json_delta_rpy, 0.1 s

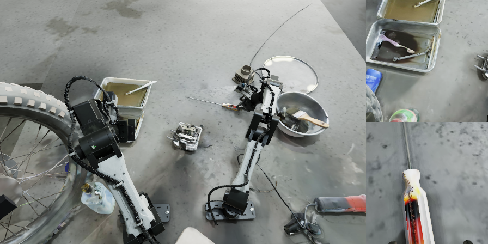R 532 -301 57, 36 58 -73, 87 -49 5, 54. L 203 232 371, 70 5 -71, 1 -100 -7, 94. Camera -190 20 968, 56 -1 -83, -3 -100 -1

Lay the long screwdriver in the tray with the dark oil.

{"right": {"position": {"x": -0.6, "y": -0.2, "z": 0.6}, "grip": 0.58}}
